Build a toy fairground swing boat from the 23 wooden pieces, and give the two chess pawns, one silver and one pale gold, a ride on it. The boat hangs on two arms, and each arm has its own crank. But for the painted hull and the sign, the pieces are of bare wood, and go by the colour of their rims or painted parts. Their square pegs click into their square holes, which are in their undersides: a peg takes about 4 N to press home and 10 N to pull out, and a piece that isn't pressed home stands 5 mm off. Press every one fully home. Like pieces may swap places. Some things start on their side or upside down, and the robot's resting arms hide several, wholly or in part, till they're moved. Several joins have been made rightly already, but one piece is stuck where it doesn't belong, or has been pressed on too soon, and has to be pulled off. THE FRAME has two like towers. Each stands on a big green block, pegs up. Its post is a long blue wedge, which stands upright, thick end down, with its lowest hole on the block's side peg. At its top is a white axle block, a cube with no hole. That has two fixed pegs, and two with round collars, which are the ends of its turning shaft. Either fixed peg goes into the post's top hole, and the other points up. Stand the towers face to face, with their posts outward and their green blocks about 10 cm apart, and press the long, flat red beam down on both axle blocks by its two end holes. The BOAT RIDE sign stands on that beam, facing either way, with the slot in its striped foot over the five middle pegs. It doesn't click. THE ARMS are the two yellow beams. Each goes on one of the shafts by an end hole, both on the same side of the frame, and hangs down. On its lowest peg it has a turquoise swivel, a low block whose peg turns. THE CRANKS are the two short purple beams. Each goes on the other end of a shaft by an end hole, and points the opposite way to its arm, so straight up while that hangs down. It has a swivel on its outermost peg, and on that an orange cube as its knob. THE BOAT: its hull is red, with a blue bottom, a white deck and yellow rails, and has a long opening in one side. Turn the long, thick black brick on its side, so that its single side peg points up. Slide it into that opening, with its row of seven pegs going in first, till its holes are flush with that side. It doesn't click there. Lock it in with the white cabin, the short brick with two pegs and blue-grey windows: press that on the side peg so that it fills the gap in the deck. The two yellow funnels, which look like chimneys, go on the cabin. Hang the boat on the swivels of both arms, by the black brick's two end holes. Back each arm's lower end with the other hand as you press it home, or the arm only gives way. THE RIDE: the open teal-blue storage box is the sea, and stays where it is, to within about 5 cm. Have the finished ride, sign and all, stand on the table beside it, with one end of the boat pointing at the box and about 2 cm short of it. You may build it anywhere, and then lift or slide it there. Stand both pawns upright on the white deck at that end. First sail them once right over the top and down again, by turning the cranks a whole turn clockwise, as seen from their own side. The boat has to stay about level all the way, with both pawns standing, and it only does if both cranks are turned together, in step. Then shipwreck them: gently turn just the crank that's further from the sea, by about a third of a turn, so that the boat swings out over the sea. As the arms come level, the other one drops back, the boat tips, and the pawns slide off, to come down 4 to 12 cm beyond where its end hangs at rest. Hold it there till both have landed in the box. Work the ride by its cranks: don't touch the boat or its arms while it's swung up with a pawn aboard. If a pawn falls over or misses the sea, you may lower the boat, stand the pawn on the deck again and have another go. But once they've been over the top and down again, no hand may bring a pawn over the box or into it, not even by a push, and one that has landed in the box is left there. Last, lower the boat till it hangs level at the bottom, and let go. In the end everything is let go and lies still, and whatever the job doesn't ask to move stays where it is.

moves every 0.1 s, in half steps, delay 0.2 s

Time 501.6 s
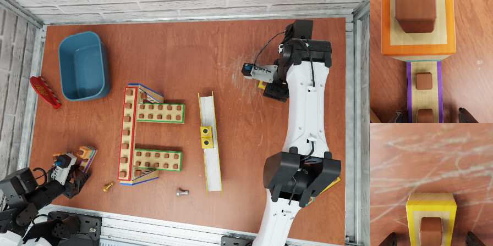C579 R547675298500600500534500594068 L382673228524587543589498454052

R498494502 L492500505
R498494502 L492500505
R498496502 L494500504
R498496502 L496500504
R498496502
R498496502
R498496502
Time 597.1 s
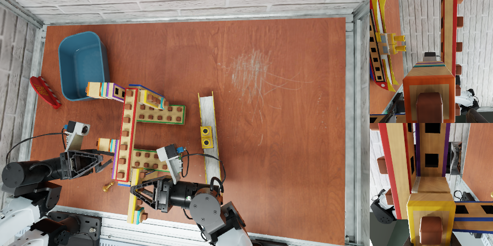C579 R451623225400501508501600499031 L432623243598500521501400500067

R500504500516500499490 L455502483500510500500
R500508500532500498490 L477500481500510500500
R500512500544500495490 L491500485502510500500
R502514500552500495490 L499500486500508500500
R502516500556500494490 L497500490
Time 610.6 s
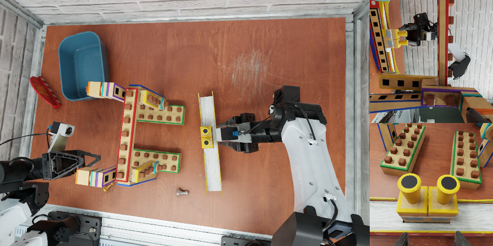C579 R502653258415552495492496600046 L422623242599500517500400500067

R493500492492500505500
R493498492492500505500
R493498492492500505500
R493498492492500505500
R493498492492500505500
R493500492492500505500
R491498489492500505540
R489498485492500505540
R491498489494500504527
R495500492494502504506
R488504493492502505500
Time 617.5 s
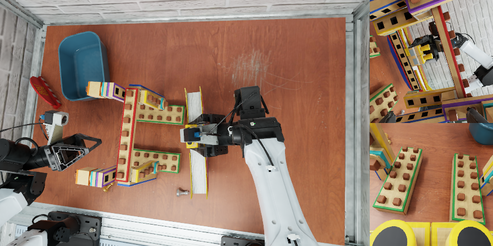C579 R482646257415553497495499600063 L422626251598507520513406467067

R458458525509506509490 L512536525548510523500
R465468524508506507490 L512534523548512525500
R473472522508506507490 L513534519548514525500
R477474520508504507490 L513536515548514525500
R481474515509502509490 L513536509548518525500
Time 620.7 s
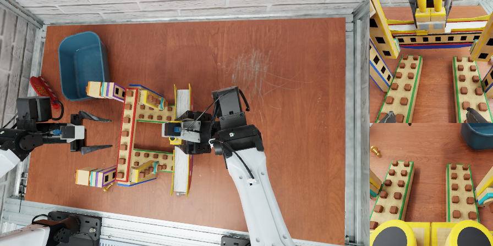C579 R472643259416554501502501600063 L425640258592539504502504400067

R491474513511498509490 L507504490490504497500
R491474513511496509490 L507504490490504497500
R491474511511496509490 L509504489490504497500
R491474511511496509490 L509504489490504497500
R491474511511496509490 L507504490488504497500
R491474511511496509490 L507504488488504497500
R491474511511496509490 L509504489488504497500
R491474511511498509490 L509504489490504497500
R491476511508498507490 L507502490490504497500
R493478508508498505490 L507504490490504497500
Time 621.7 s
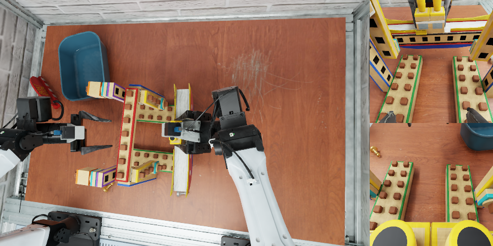C579 R472642259415553502502500600063 L425640258592539504502504400067

R494482506506498504490 L509504489488504497500
R496484504504498504490 L509502489490504497500
R496486504504498504490 L507502490490504497500
R496486504 L507502490488504497500
R496488504 L509504489488504497500
R496488504 L509502491490502497500
R496488504 L507502492490502497500
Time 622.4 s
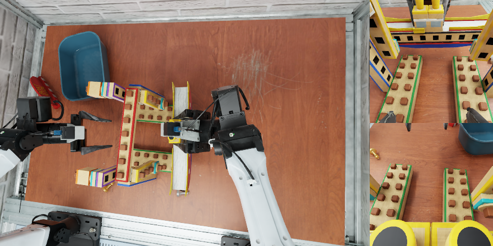C579 R472641260415552502502498600063 L425640258592539504502504400067

R496488504 L507504490488504497500
R496488504 L509504489488504497500
R496490502 L509504489488504497500
R498494500 L507502490488502497500
L507502490488502497500
L509504489488504497500
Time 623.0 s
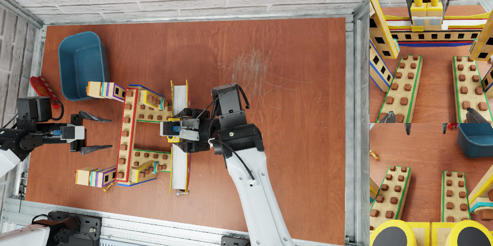C579 R471640261414551503501497600063 L425640258592539504502505400067

L509504489488504497500
R498496500500506502490 L509504489488504497500
R496494500500510502490 L507502490488504497500
R494494500500514502490 L507504490488504497500
R496500496498516502490 L509502489488504497500
R496510500494516500490 L509502491490502497500
R498514504494516498490 L509502491490502497500
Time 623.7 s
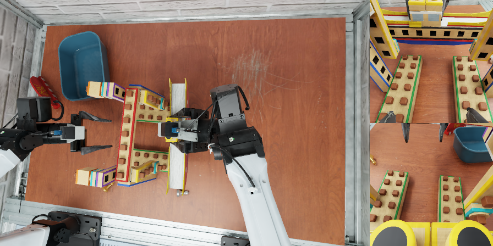C579 R470636261413549506503493600063 L425640258592539503502504400067

R498516506494514498490 L507502492490504497500
R500518506496514496490 L507502490488504497500
R502518506496514496490 L509504487488504497500
R502518506498514494490 L509502489488502497500
R504518506498512494490 L507502492490502497500
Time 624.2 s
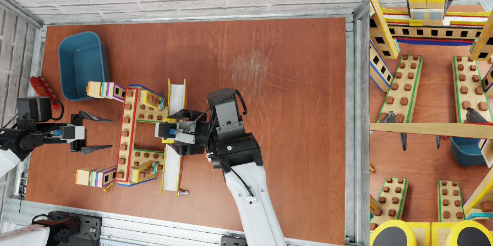C579 R468635260412546509508495600063 L425640258592539504502505400067

R504518506498512494490 L507502490488504497500
R504520506498510494490 L509504489488504497500
R504522506498510494490 L509502489488504497500
R504522506498510494490 L507502492490502497500
R506524506498510494490 L507502490490504497500
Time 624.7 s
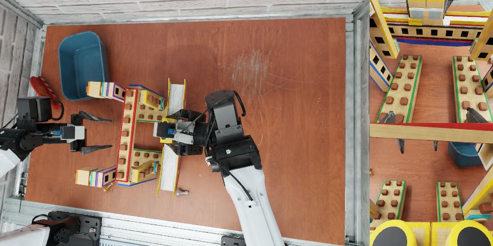C579 R468634260412546511510495599063 L425640258592539504502504400067

R506522506497508492490 L507502490488504497500
R506522506497508492490 L509504489488504497500
R506522506499508492490 L509502489488502497500
R506520506500508494490 L509502491490502497500
R508520505498508494490 L507502490488504497500
R508520505498508494490 L507504490488504497500
R508520505498508494490 L509504489488504497500
R508520505498508494490 L509502491490504497500
R508520505498508494490 L509502491490504497500
R506520504498506494490 L507502490490502497500
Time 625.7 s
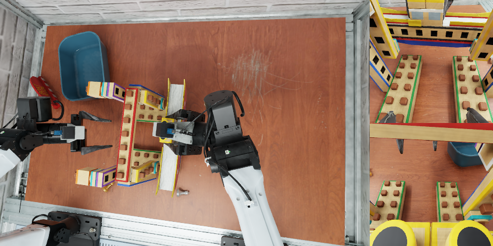C579 R467635261412546512511496599063 L425640258592539504502504400067

R506514504500506494490 L507502490490502497500
R504508504 L509502489488504497500
R502504504 L509502489488504497500
L509502489488504497500
L507502490488502497500
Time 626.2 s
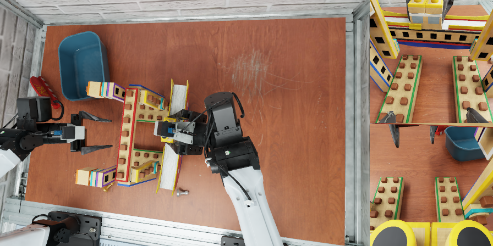C579 R468637261413548514514496599063 L425640258592539504502504400067

L507502490490502497500
L507502490488504497500
L509502489488504497500
L509502489488504497500
L507502492490502497500
L507502492490502497500
L507502490488504497500
L509502489488504497500
L509502489488504497500
L509502489490504497500
R500500498 L507502492490502497500
R498500498 L509502489490504497500
R496500498 L507502490488504497500
R496500498 L507502490488504497500
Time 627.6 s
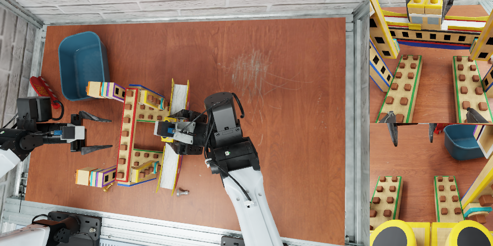C579 R468637261414549514514496599063 L425640258592539504502505400067

L507502490488502497500
R498500500 L509502491490502497500
R496500502 L509502491490502497500
R496500502 L507502490488504497500
R496500502 L507502488488504497500
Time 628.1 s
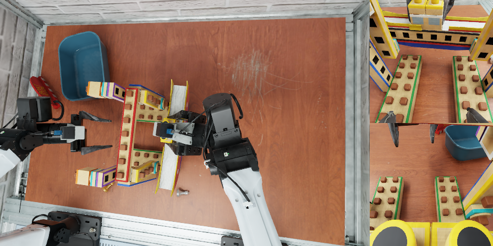C579 R468637261414549514514496599063 L425640258592539504502504400067

R496500502 L509502487488504497500
R496500502 L509502489490504497500
R494498502 L509502491490504497500
R494498502 L507502490490504497500
R494498502 L507502490488504497500
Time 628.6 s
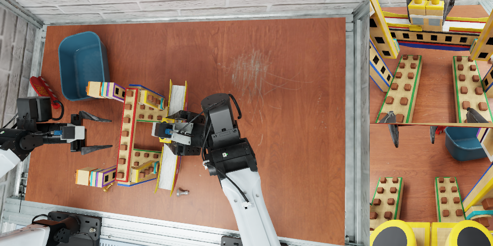C579 R467637261414549514514496599063 L425640258592539504502504400067

R494498504 L507502490488502497500
R492498505 L509502491490502497500
R492498505 L509502491490502497500
R494498504 L509502489488504497500
R496498504 L507504488488504497500
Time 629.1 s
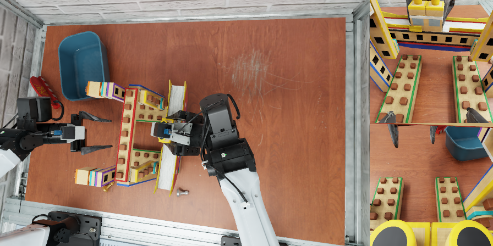C579 R466638261414549514514496599063 L425640258592539504502504400067

R496498504 L507502488488504497500
R496498504 L509502489488504497500
R496498504 L509502489490504497500
R496498504 L507502492490504497500
R496498504 L507502492490504497500
R496498502 L509502489490504497500
R496498502 L509502491490502497500
R496498502 L507502492490502497500
